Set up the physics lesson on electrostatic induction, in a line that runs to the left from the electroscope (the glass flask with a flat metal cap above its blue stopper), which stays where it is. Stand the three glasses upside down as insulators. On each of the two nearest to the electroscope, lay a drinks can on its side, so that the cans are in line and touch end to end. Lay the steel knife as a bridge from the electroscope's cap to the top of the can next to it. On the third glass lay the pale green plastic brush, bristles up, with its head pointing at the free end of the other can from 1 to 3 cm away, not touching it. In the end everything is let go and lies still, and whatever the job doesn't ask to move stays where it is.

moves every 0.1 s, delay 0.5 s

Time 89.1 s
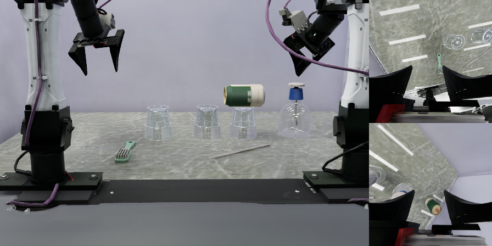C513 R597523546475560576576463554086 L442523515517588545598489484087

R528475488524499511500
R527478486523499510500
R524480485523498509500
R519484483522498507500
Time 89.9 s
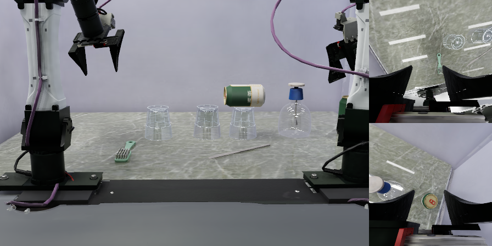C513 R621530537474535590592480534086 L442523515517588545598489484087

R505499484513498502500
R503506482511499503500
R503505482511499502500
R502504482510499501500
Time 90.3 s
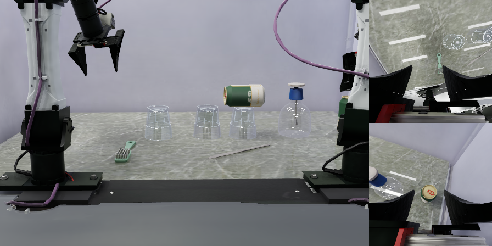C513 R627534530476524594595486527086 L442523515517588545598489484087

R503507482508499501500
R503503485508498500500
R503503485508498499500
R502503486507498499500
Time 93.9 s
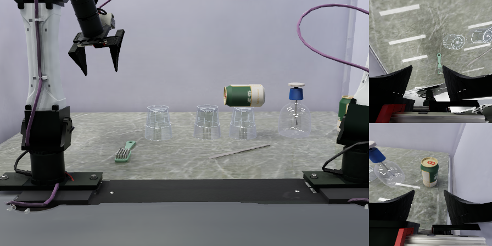C513 R632552514478509597598499522086 L442523515517588545598489484087

R495503532502503502500
R495504527500503503500
R498505523500504503500
R499508517498504504500
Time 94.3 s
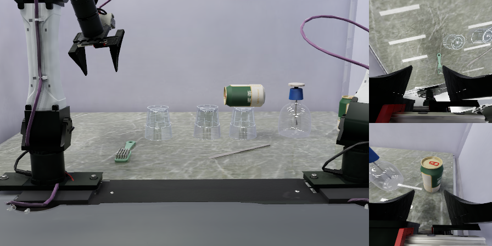C513 R629557522476506597597501524086 L442523515517588545598489484087

R499512512497504506500
R500513507497503506500
R500513505497503506500
R500513503497502505500
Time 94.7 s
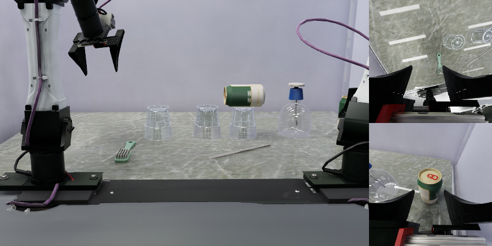C513 R627554532476501597597496524086 L442523515517588545598489484087

R499511503497502505500
R498510503497502505500
R498510503497502505500
R498510502497501504462
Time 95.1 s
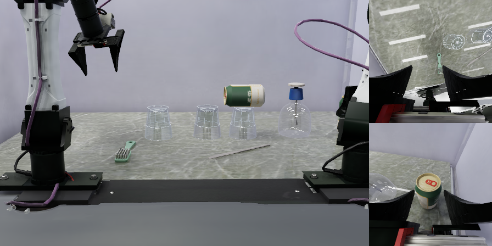C513 R628554534477501597597496523086 L442523515517588545598489484087

R499507501498501503462
R501504500499501501472
R501502500500501501485
R500502500500501501485
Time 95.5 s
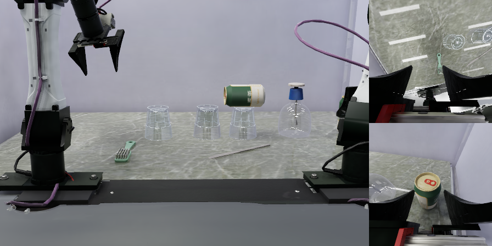C513 R627555535478502598598498522086 L442523515517588545598489484087

R500502500500500500485
hold
hold
R501492501501500499490
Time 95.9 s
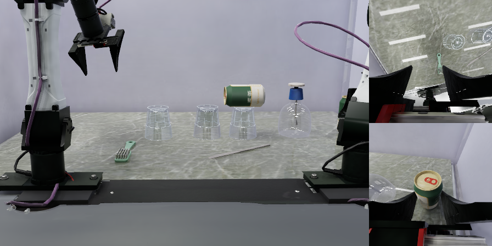C513 R627556535479503598598501521065 L442523515517588545598489484087

R502481502502500498490
R500471506502500497490
R497462511501499496490
R491456522502497493490
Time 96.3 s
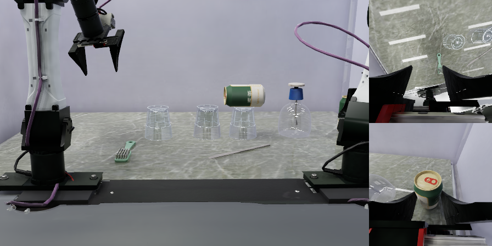C513 R627556535479502598598501521065 L442523515517588545598489484087

R487451533504495489490
R487448538507494485490
R487448541508494482490
R487447540508495481490
R486446543509494479490
R489446533511495481490
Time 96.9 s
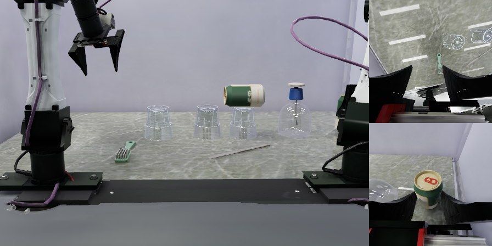C513 R625555539478509597598507521065 L442523515517588545598489484087

R487443533511494481490
R485443532511494481490
R480439538511493480490
R485438531513494482490
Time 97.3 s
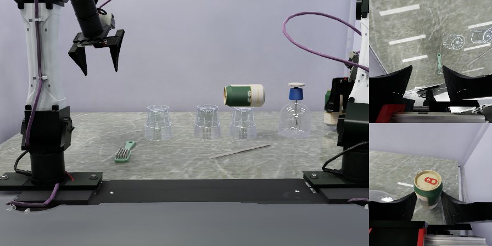C513 R620553549474515595597502526065 L442523515517588545598489484087

R490442521514495486490
R487446519512495486490
R482443523511494485490
R473434533512492482490
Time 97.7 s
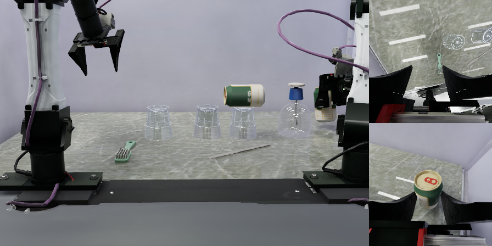C513 R614551559471523593595493532065 L442523515517588545598489484087

R475433529514492484490
R483441520514493487490
R483447514512494488490
R479446515510494487490
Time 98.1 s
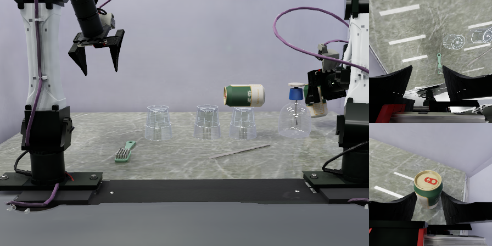C513 R609550564469530590593488535065 L442523515517588545598489484087

R467437522511492485490
R470435521514492487490
R478440516515493489490
R480446511512494490490
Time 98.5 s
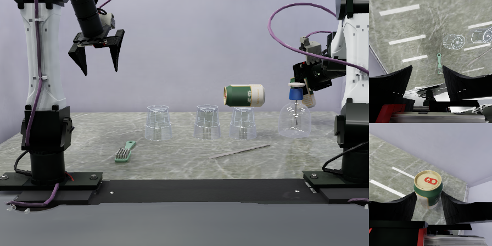C513 R600546569465534587589482542065 L442523515517588545598489484087

R477445510510494488490
R465437513510492486490
R467436514513492489490
R475442511514493492490
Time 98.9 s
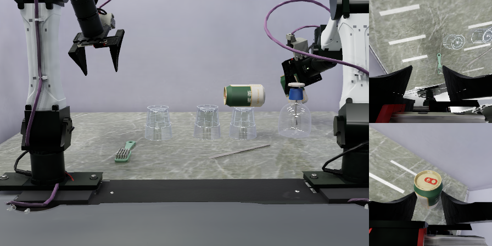C513 R589542573463539584584476548065 L442523515517588545598489484087

R479448506512494492490
R476447504510495490490
R465439506511493488490
R466437508514492491490
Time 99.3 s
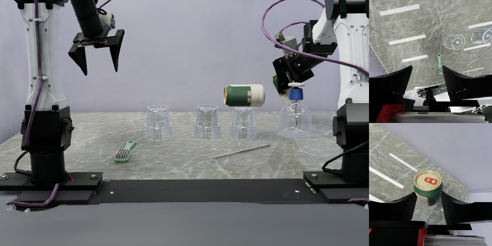C513 R582540574464547580580472553065 L442523515517588545598489484087

R475441509515493494490
R478446504513494494490
R477446501511495492490
R465439501511494490490
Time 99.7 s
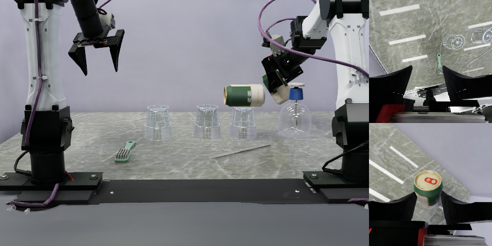C513 R576540572465555576577470556065 L442523515517588545598489484087

R465438503513492492490
R461441499512491492490
R465448496511493491490
R466451493509494490490
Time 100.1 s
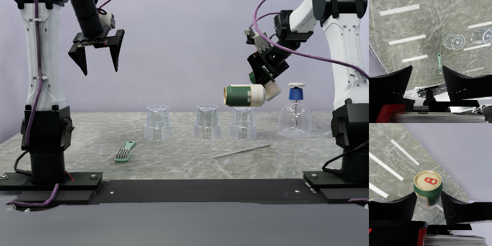C513 R567539571464558573572467561065 L442523515517588545598489484087

R475452498510495492490
R469451496510494492490
R468455494510493491490
R464459490508493489490
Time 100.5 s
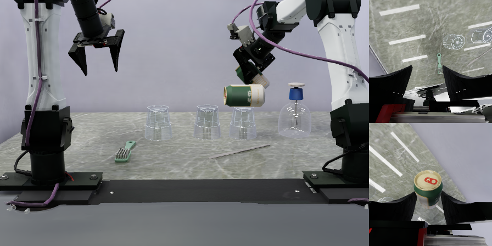C513 R554533567465564569564462567065 L442523515517588545598489484087

R473462494509494492490
R471463491508494492490
R472463488508494491490
R470462486508494489490
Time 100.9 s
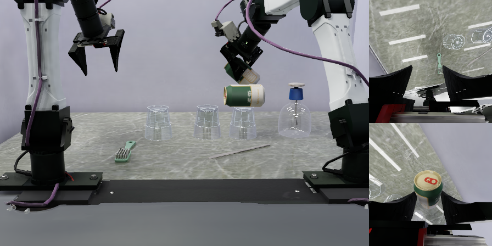C513 R544529563469568566557458571065 L442523515517588545598489484087

R477462493509495492490
R474465488508493491490
R475468485507493490490
R475470483507493488490
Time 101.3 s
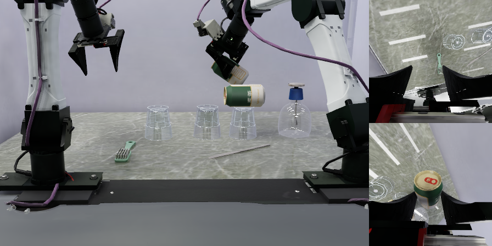C513 R534527556472573562547454576065 L442523515517588545598489484087

R474472478506493487490
R471475473504491486490
R480477479504493488490
R486481479503493488490
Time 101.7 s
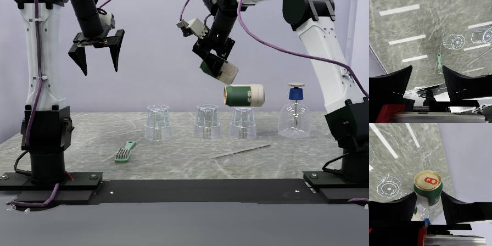C513 R525525550476577559537451579065 L442523515517588545598489484087

R491486478502494487490
R495490477500495486490
R496493478500495486490
R498492483500495490490
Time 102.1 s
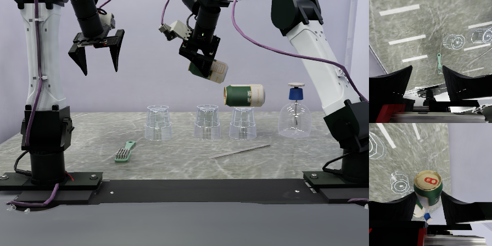C513 R515525542482581556524448582065 L442523515517588545598489484087

R503493486500497492490
R506490492501498494490
R506488496502499495490
R505488498502499496490
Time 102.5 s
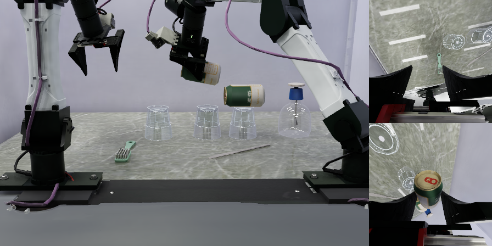C513 R510528533491586550511451586065 L442523515517588545598489484087

R504487499503499497490
R503488498503499497490
R503488498503499498490
R503489498503499498490
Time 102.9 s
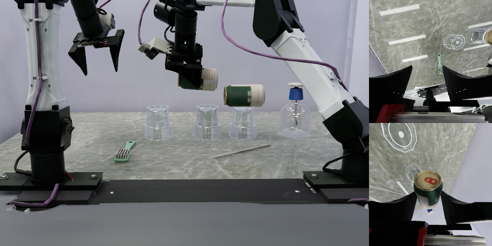C513 R509532527496589545504455589065 L442523515517588545598489484087

R503489499502500498490
R504488501503500499490
R504487502503500499490
R504485503504500500490
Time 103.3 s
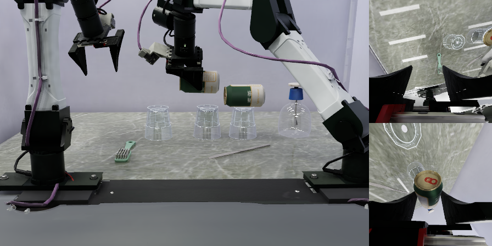C513 R510534525500591542501458591065 L442523515517588545598489484087

R504483503505500500490
R503483503505500501490
R503483503505500501490
R502484502504500501490
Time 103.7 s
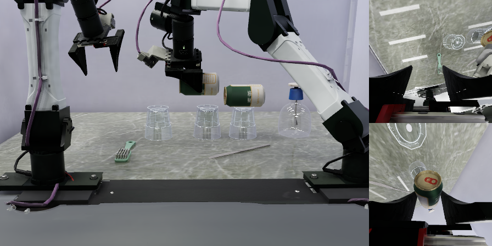C513 R510536525502592540500460592065 L442523515517588545598489484087

R501485502503500502490
R500485501503499502490
R500488500502499502490
R501491499
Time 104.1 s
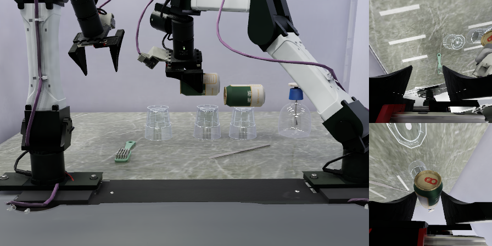C513 R510535525504591541500459591065 L442523515517588545598489484087

R501492499
R500494499
hold
hold
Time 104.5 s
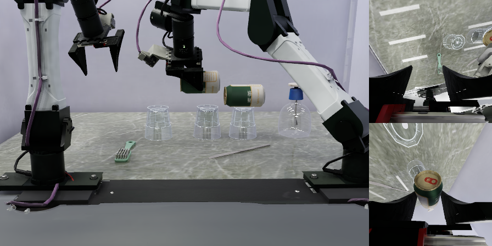C513 R510534525503590543500457590065 L442523515517588545598489484087

R500503500
R500503500
R499503500
R499503500
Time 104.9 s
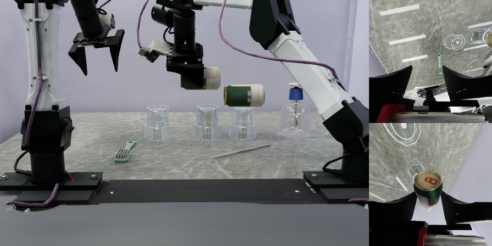C513 R510531525502590544500456590065 L442523515517588545598489484087

R499503500
R499503500
R499503500
R499503500
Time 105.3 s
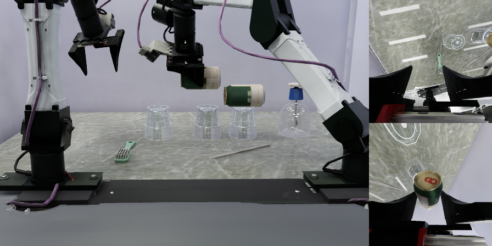C513 R511531525502590544500456590065 L442523515517588545598489484087

R499502500500500501490
R500501500
R500505500
R501507501500500502490
R501510501500500503490
R500509502501500505490
R498507503501499506490
R497506504501499507490
R498508505501499506490
R500511505500500505490
R501508505500500505490
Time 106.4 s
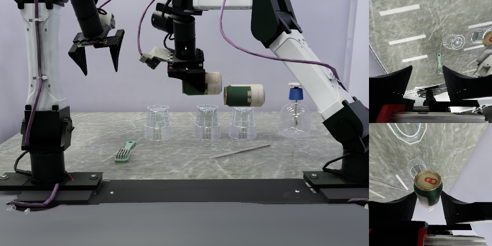C513 R512536524505591541498459591065 L442523515517588545598489484087

R502506505500501505490
R503504505501501504490
R504502504501501504490
R503500504501500504490
